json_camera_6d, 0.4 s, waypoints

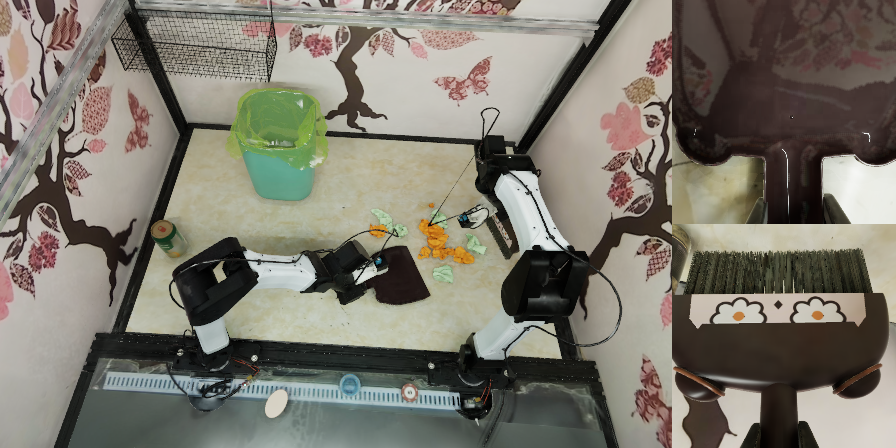R 435 -37 934, 61 27 74, -25 -83 51, 21. L 63 165 1013, 48 28 83, 32 82 -46, 29. Camera 983, 2 -51 -86
{"right": {"position": [0.435, -0.037, 0.934], "rotation": [-0.749, 0.495, 0.440, -0.248, -0.826, 0.507], "gripper": 0.021}, "left": {"position": [0.063, 0.165, 1.013], "rotation": [0.817, -0.491, -0.301, 0.325, 0.825, -0.462], "gripper": 0.029}}

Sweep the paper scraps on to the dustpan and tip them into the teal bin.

{"right": {"position": [0.439, -0.042, 0.922], "rotation": [-0.715, 0.498, 0.490, -0.244, -0.835, 0.493], "gripper": 0.000}, "left": {"position": [0.061, 0.166, 1.015], "rotation": [0.825, -0.486, -0.289, 0.323, 0.824, -0.464], "gripper": 0.000}}
